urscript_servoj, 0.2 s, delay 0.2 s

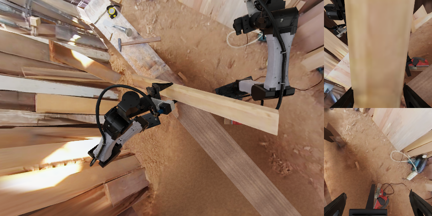R joints -13 77 98 -85 -5 -12, 270 -355 313, 47 -1 -88, 1 -100 2, 92. L joints -60 59 89 -57 25 42, 77 43 427, 6 -92 -40, -87 15 -46, 68. Camera 3 5 1088, 5 14 -99, -34 -93 -15
servoj([-0.2268, 1.3357, 1.7171, -1.4796, -0.0849, -0.2116]) # right
rq_move(0) # right
servoj([-1.0463, 1.0254, 1.5560, -0.9875, 0.4302, 0.7312]) # left
rq_move(65) # left

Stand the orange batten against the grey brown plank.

servoj([-0.8484, 0.9648, 1.4448, -0.8944, 0.3880, 0.6863]) # left
rq_move(179) # left
